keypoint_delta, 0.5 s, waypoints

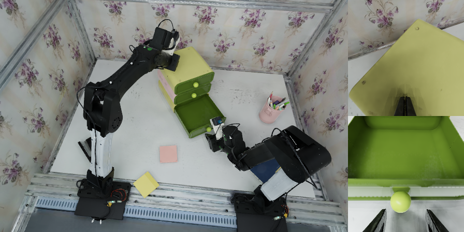R 190 846 471, -34 56 76, 90 -3 43, 48. L 5 635 716, 34 67 66, 89 -1 -45, 3. Camera 875, 1 83 56, 100 -2 0

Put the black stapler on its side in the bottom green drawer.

R510488471519510510535513494 L416480399485525489415534480
